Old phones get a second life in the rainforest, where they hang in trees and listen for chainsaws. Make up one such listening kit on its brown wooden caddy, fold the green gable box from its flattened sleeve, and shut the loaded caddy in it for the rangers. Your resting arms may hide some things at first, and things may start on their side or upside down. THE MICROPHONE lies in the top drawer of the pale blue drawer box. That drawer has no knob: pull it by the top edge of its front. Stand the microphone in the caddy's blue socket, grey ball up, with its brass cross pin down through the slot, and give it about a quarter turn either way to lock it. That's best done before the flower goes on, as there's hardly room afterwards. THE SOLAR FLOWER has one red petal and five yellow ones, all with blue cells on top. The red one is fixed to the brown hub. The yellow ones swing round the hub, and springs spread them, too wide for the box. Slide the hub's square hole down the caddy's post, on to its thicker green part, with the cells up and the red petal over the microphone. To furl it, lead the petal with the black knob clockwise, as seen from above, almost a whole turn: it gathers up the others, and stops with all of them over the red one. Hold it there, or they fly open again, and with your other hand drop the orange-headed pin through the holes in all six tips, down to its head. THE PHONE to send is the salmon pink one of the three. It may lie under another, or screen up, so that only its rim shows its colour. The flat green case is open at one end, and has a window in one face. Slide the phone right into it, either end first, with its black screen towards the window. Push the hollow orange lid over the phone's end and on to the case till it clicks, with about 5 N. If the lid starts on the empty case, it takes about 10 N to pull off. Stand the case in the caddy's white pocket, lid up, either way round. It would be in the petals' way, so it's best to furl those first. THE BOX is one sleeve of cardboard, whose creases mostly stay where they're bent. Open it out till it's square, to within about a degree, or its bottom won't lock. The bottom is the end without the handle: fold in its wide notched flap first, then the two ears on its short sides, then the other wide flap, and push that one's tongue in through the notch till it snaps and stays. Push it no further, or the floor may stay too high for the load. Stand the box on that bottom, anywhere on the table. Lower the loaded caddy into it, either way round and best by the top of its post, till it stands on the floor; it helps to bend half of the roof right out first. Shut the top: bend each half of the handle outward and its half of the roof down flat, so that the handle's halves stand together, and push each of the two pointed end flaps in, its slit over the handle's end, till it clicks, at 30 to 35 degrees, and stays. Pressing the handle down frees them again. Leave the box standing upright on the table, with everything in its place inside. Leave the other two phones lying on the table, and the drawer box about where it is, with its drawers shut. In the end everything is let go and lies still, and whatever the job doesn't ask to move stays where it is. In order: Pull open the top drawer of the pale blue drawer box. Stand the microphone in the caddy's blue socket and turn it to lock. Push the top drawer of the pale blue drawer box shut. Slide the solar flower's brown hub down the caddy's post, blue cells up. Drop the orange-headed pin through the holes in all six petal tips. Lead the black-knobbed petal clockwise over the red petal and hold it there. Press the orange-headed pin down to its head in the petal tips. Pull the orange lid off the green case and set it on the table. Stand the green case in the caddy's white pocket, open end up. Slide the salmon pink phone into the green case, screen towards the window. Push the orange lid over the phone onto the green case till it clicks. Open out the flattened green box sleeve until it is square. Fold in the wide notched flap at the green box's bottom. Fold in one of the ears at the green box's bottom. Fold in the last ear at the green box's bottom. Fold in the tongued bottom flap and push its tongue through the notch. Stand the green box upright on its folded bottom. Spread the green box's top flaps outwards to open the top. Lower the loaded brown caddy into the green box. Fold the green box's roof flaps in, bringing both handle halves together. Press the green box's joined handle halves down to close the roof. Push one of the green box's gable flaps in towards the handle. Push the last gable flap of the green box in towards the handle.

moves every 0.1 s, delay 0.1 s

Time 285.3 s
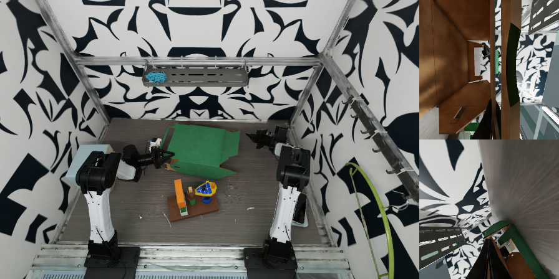C551 R551707426426530560490584446000 L459696383598500522500400501002

R489498515498494504500
R482498506497494503500
R480499500496495503500
R479500500497495502500
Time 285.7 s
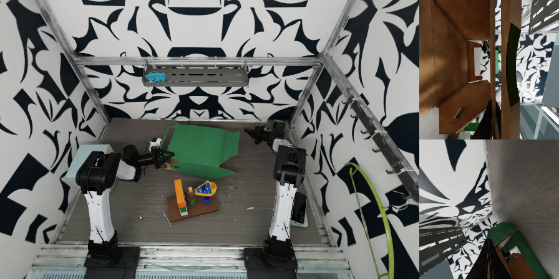C551 R549707432423528557492584447000 L459696383598500522500400501002

R481501500497495502500
R485501501497496502500
R489500501498497502500
R490500500498497502500
